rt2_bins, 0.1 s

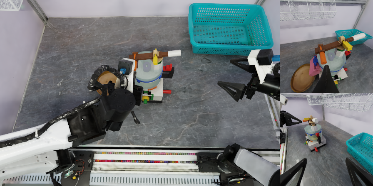R 270 -271 222, 53 79 -30, 83 -56 -1, 94. L 259 36 226, 91 -28 -31, -29 -96 0, 0. Camera 5 -2 693, 38 3 -92, 1 -100 -3

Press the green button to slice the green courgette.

0 128 128 128 128 128 128 0 129 128 128 127 127 127 255
